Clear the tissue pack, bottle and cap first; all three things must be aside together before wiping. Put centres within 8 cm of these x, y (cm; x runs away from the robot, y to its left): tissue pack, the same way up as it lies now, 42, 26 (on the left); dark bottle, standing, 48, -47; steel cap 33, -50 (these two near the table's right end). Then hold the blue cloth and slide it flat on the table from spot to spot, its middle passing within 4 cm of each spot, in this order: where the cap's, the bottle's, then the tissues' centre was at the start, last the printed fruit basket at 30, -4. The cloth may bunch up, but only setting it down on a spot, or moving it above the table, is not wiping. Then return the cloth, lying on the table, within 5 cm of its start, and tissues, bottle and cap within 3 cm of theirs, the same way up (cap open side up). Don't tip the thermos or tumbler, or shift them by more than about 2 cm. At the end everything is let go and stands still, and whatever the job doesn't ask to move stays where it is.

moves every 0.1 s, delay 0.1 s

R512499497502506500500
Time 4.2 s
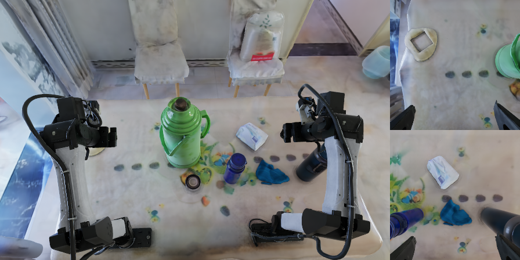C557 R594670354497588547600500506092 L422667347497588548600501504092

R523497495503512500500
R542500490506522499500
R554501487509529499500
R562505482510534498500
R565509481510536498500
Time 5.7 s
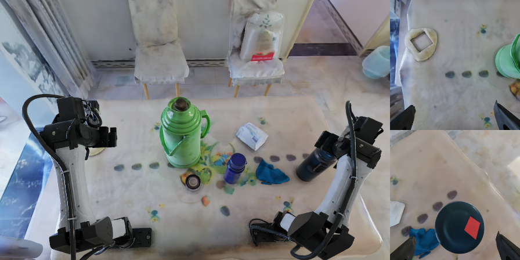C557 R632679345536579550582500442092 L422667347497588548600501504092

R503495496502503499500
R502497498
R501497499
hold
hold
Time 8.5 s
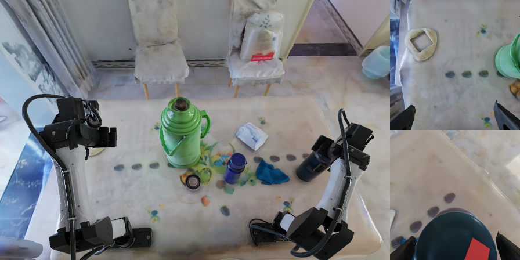C557 R635690347537578550580500440071 L422667347497588548600501504092

R500499500500500500475
R500500500500500500475
R499499500500500500475
R500485501
R501471502
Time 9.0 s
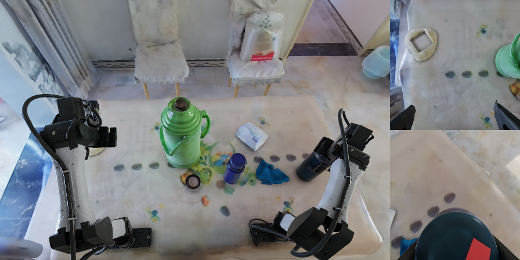C557 R635690347537579549580500440072 L422667347497588548600501504092

R506462513
R512455526504499497490
R522454548508498495490
R526456561509497494490
R529465569508497495490
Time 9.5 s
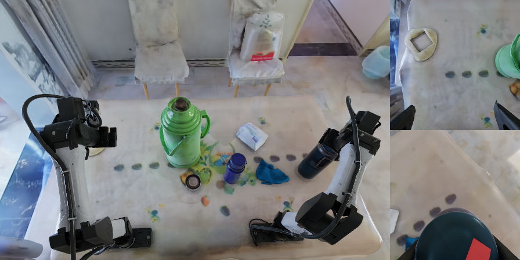C557 R640684357532583545581500442072 L422667347497588548600501504092

R530471571507497495490
R530472572508497495490
R529472571508497495490
R523477559508497495490
R518484548508498495490
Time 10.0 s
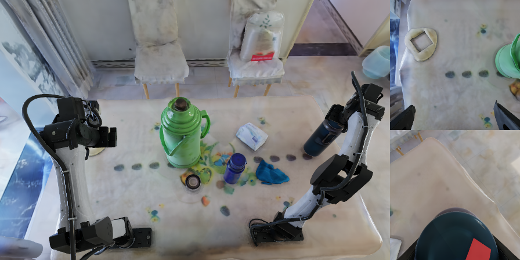C557 R654686385530583547584500445072 L422667347497588548600501504092

R510489531507498495490
R506491521508499495490
R502492513508499495490
R500501507505499497490
R497498501503499498490
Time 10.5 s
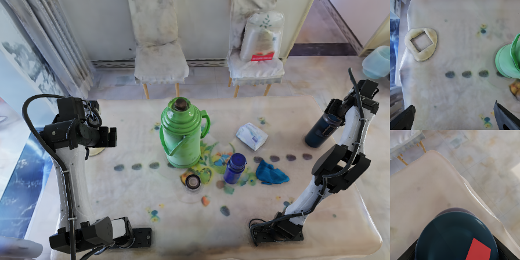C557 R658690393533579551584500446072 L422667347497588548600501504092

R496497499
R496497499
R496497500
R496497500
R496497500
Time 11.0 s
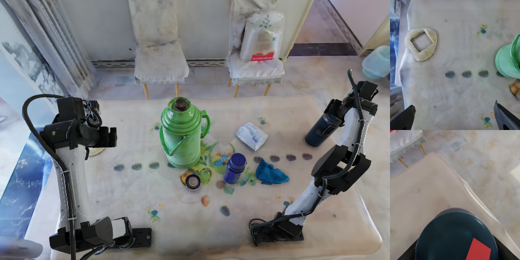C557 R658690393533579552584500446072 L422667347497588548600501504092

R497497500
R497497500
R497497500
R497497500
R498497500
R498497500
R499497500
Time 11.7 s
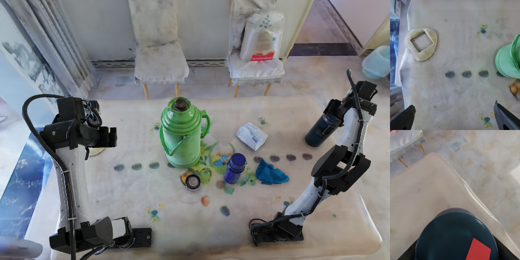C557 R657690393534579552584499446072 L422667347497588548600501504092

R499497499
R499497499
R499497499
R500497499
R500497499
R500497500
R500497500
R500497500
R500497500
R500497500
R500497500
R500497500
R501497500500500500521
R501497500500500500521
R501497501501500499516
R503497503
R503498503
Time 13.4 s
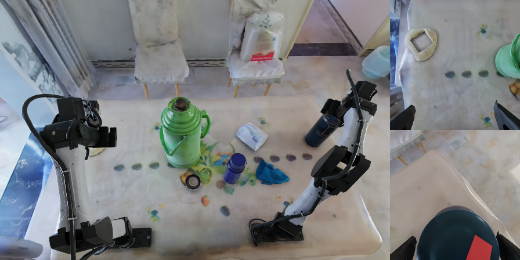C557 R657690392533579552584499446091 L422667347497588548600501504092

R502500502
R500488499
R498475495
R490464491500498500500
R485461490500497500500
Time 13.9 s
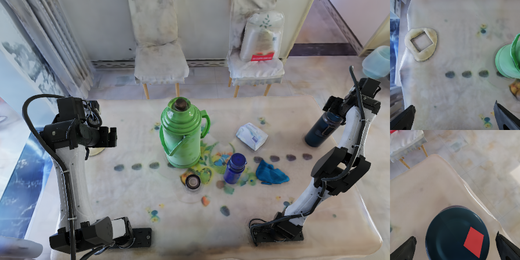C557 R655680390533579552585499447091 L422667347497588548600501504092

R471467490500491500500
R459472492501487500500
R443492492501480500500
R432507492501476500500
R434528494498474501500
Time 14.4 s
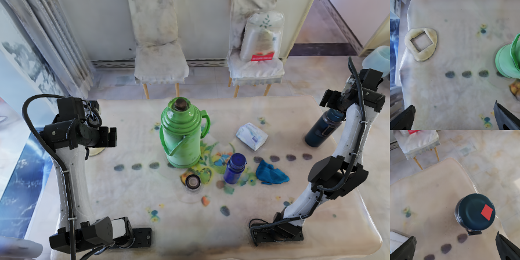C557 R638670388525575561593499463091 L422667347497588548600501504092

R442542498496474502500
R442554503496471502500
R436561503495467502500
R428562503496463502500
R427560503497461502500
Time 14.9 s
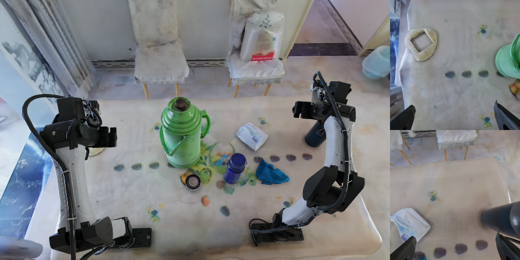C557 R612685392500575567600498502091 L422667347497588548600501504092

R427562501498460502500
R427564500498460502500
R429563499497461502500
R432563500495462503500
R448562498493470502500
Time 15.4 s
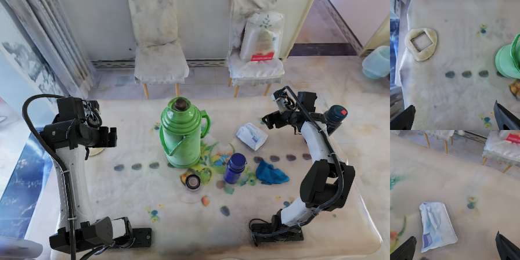C557 R582703397465572560584496554091 L422667347497588548600501504092

R462558496494477502500
R480544493494486502500
R490534492493492502500
R495528492493496502500
R496527492493498502500
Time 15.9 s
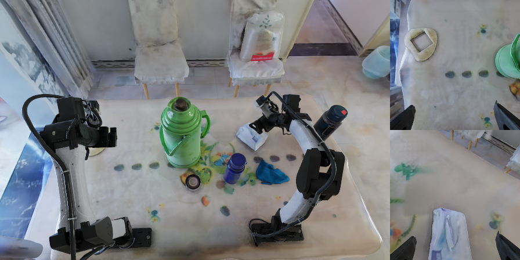C557 R575709398457571555576495565091 L422667347497588548600501504092

R497527492492499502500
R497527492492499502500
R498523493493499502500
R498515495496499501500
R499506497
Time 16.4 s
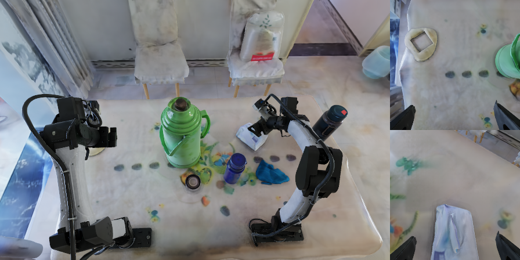C557 R574715396455574550575500566091 L422667347497588548600501504092

hold
hold
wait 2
R501509499500497500500
R502519498500495500500
R502533497500495500500
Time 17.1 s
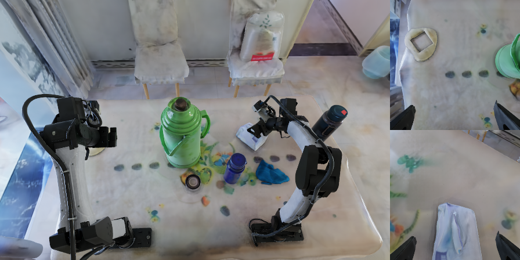C557 R574718396453573549573500569091 L422667347497588548600501504092

R502543497499496500500
R503541497
R504536498
R505526500
R505521500
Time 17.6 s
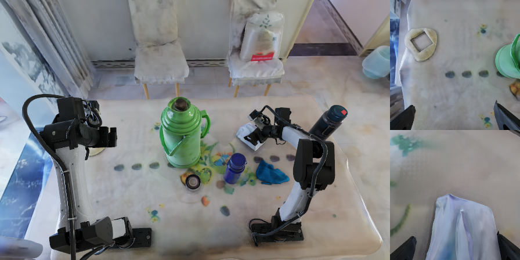C557 R573733395451574547570500572091 L422667347497588548600501504092

R505512500
R505506500
R505502501
R505501502
R505501501
R505501501
R505501501
R504501501
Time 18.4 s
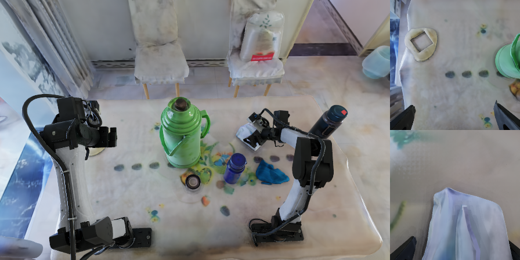C557 R574736395451574547570501571091 L422667347497588548600501504092

R502500501
hold
hold
hold
R500499501500500500462
R500499501500500500462
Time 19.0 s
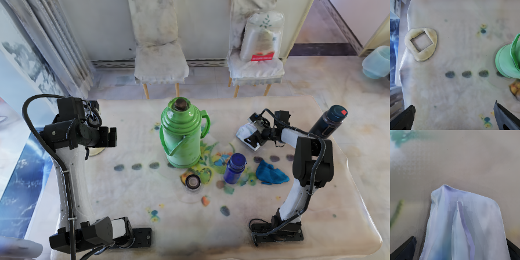C557 R574737395451574547570501571074 L422667347497588548600501504092

R500499501500500500479
R500499501500500500481
R500499501501500500481
R500499501501500500481
R500484500
R499469499
R492444492501499500490
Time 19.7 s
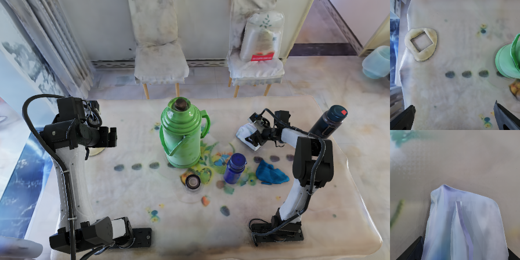C557 R574736394451575544570504571073 L422667347497588548600501504092

R485421488504499500490
R476404486510498499490
R468400483512498499490
R464406475509499500490
R466412473507500500490
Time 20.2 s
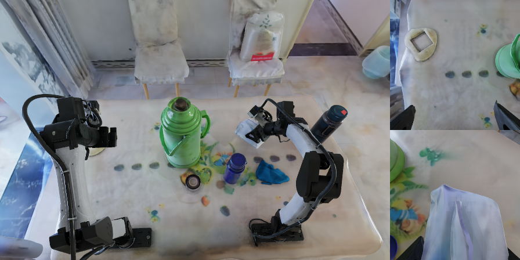C557 R564706382449576541567505574073 L422667347497588548600501504092

R468416472506502500490
R468416471507502500490
R467427464507504500490
R466437457507505500490
R463457445505508500490
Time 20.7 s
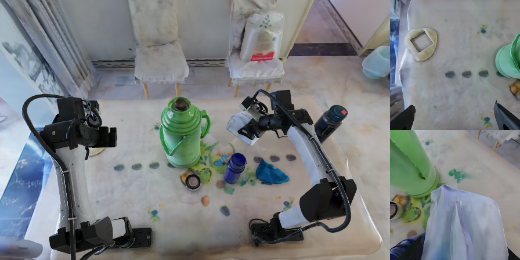C557 R550683369449575541565503576073 L422667347497588548600501504092

R461471439504510500490
R461486434502513500490
R462497435501516500490
R463506441501518500490
R464509446502519501490
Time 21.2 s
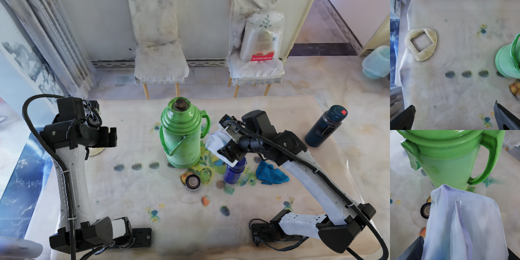C557 R525678340449575541564501577073 L422667347497588548600501504092

R463517455503520501490
R461524462503520502490
R457535472503519502490
R455544478503518501490
R453546485504517501490
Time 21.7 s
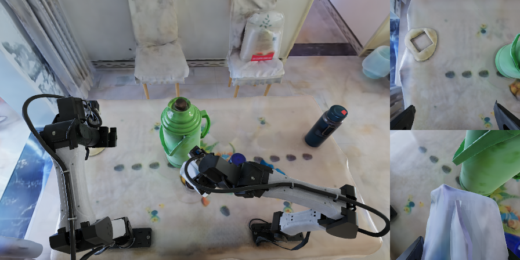C557 R502691320454576545571501571073 L422667347497588548600501504092

R451546488504515502490
R448546493504514502490
R446544496504513502490
R445535506505510504490
R446526514505508506490
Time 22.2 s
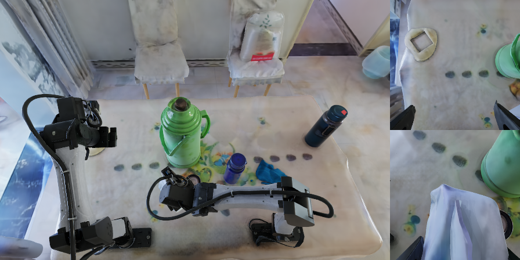C557 R477719317462578550578498563073 L422667347497588548600501504092

R460522523505506506490
R472523528505504505490
R487525526505503503490
R494527519505502502490
R500524508504501500490
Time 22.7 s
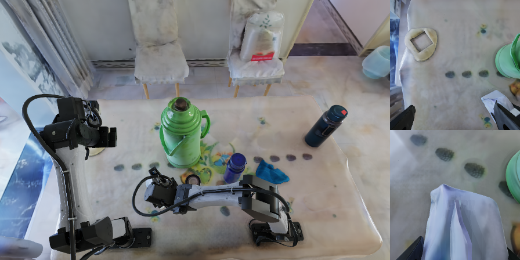C557 R466730324458574553580502560073 L422667347497588548600501504092

R505523502503500497490
R506513502503501498490
R504503503503501499490
R504499503503501499490
R504499503503501499490
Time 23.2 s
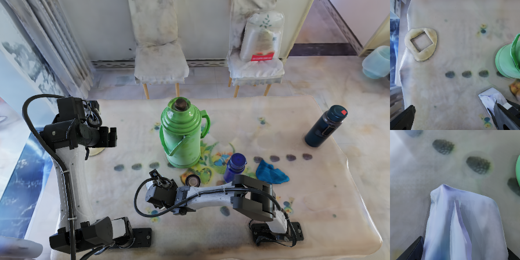C557 R467736324459575553579500561073 L422667347497588548600501504092

R504500503503502499490
R504500503503502499490
R504499503503502499490
R504500503503502499490
R503500502
R502500501
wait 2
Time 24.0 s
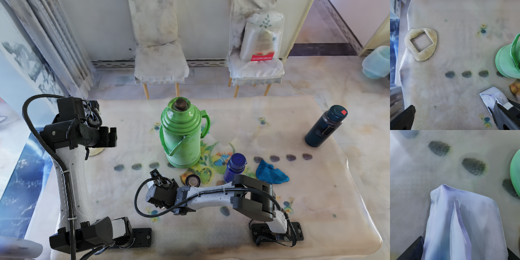C557 R467736325461574555580498559073 L422667347497588548600501504092

hold
hold
hold
R499499499499499501519
R499499500499499501519
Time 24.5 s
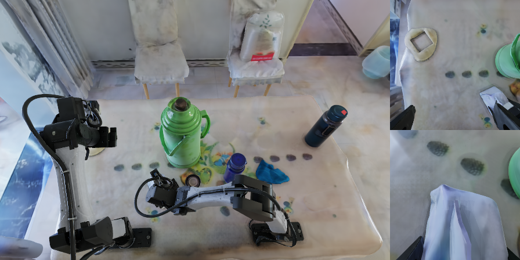C557 R468736325461574555581498559077 L422667347497588548600501504092

R500499499499499500514
R498498498
R497497498
R498497499
R498486499
R499474499
R498457499
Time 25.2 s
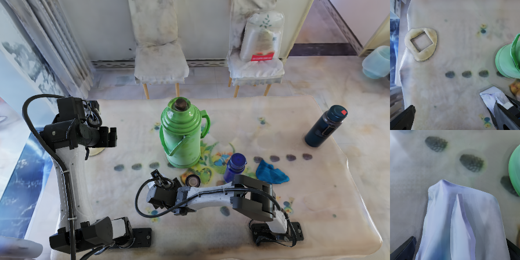C557 R470738325465576554580495560091 L422667347497588548600501504092

R493439500501499507500
R492426499501498509500
R495422498501497509500
R502438494501493508500
R507454492500490507500
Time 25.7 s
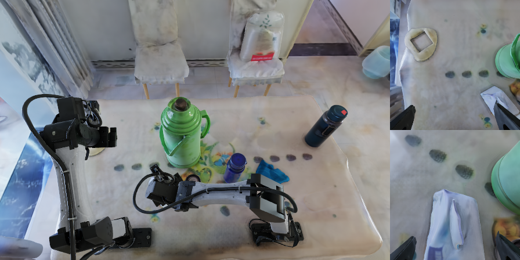C557 R471719324462575553579496562091 L422667347497588548600501504092

R521476493500487504500
R532495496500485501500
R547505509500483499500
R556506520500482499500
R560510521500481500500
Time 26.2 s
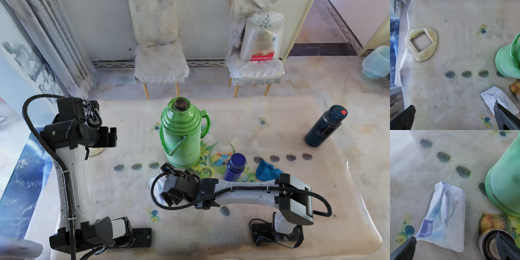C557 R487717325452574546568499573091 L422667347497588548600501504092

R558515516500478501500
R541525506499479500500
R525531500499482499500
R508521495499486500500
R503510494499491500500
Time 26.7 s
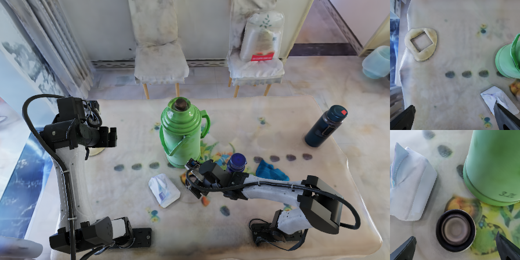C557 R504726331444574537553498585091 L422667347497588548600501504092

R499502496499495501500
R500501498499497501500
R501501498
hold
hold
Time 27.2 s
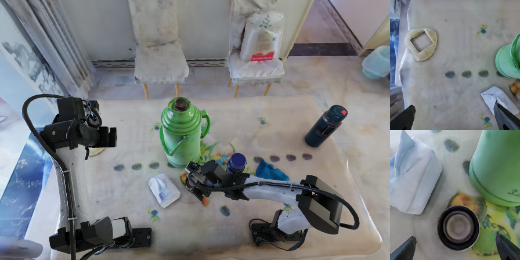C557 R504727330442574535550499586091 L422667347497588548600501504092

hold
hold
hold
hold
R498511504
R496523507
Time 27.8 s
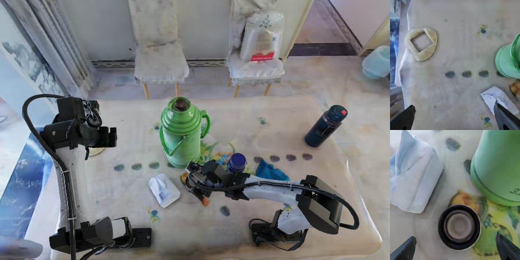C557 R503726331440572535550500587091 L422667347497588548600501504092

R495537506
R497547502497500495500
R498540500497500495500
R498531500498500496500
R499520500499500497500
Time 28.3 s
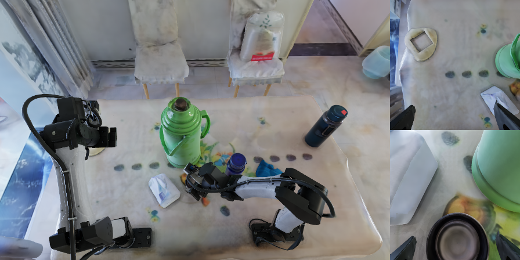C557 R500738333440572535550500586091 L422667347497588548600501504092

R501514499499500497500
R502510499499500497500
R501509499
R501509499
R502509499
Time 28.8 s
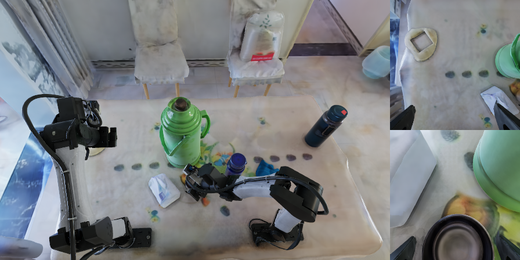C557 R501740333441573535550500586091 L422667347497588548600501504092

R501506499
R500503499
hold
hold
hold
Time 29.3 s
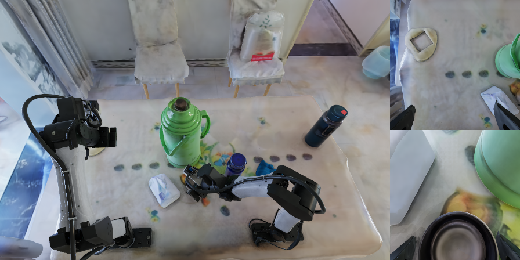C557 R501741333442574534550500586091 L422667347497588548600501504092

hold
hold
R499499500500500500460
R500499501500500500460
R499499501500500500476
R499499500500500500477
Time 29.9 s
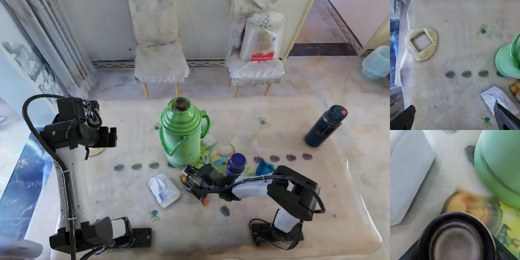C557 R501741333442574534550500586070 L422667347497588548600501504092

R499499500500500500477
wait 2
R500483500
R500468499 L500500500500501498500
R503446494501506502490
R499425492503512506490
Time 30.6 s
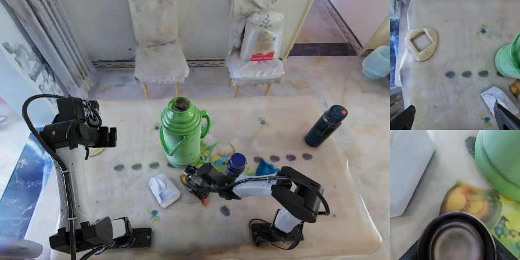C557 R505739330449580531551499586070 L422667347497587548600501505092

R499408488506520510490
R504405487506528511490
R515410490506533510490
R522413496506537510490
R531418508506536511490
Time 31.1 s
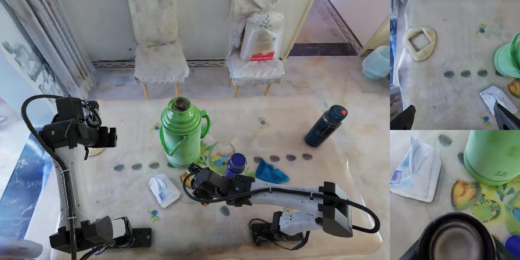C557 R511709320461581544569494572070 L422668347499588548600500503092

R537422518507534513490
R546431532506529513490
R553439541506524511490
R560451550505518509490
R562461551505512506490
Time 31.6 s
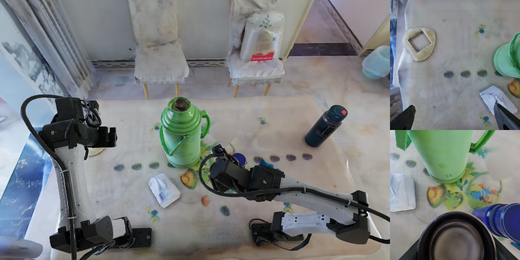C557 R534686333476576561592498539070 L422667347499588548600500503092

R562474546504506503490
R559482541503502502490
R559493536502501501490 L509502497501496500500
R559501532502500501490 L518504494502493501500
R560515523502501500490 L532519488503486501500
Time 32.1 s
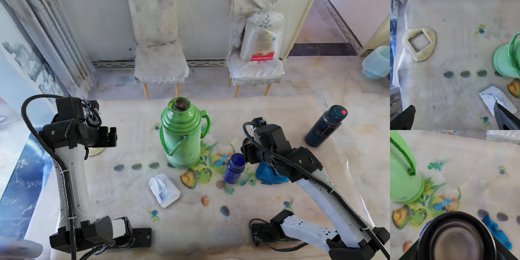C557 R565682351487574565598500520070 L427668347499587549600499503092

R560525516501502500490 L538532483504480501500
R561531507501503500490 L537544478504475501500
R562532502502504501490 L531547479504471502500
R563533499502504501490 L526547479505469503500
R562533499503504501490 L522545482508469503500
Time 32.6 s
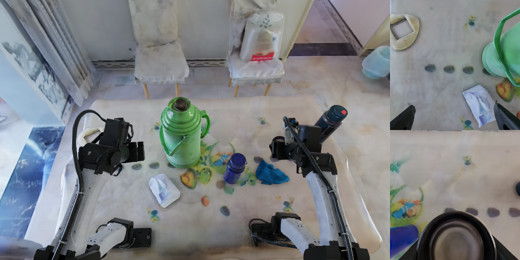C557 R594695354498575566600500503070 L446684338492586550599500516092

R561533500503504500490 L519542483511470504500
R560537500501505500490 L517539483513471504500
R561538497501506501490 L518534485514472504500
R562538495501507501490 L519533488515473504500
R562537494501507501490 L519531489515474505500
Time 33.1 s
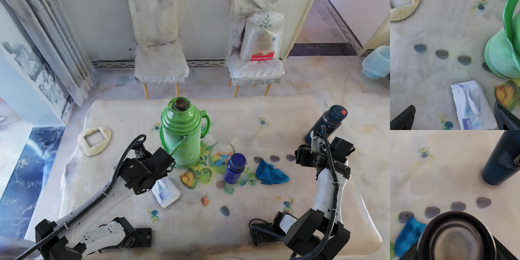C557 R628711352512574566599499483070 L461703329474582551592504540092

R561537495501507501490 L518530488515476505500
R562534502502508501490 L514528492514479503500
R563531509502509501490 L509527495513483502500
R560522523502510501490 L500517498511488501500
R561509535503510499490 L496508499509493501500
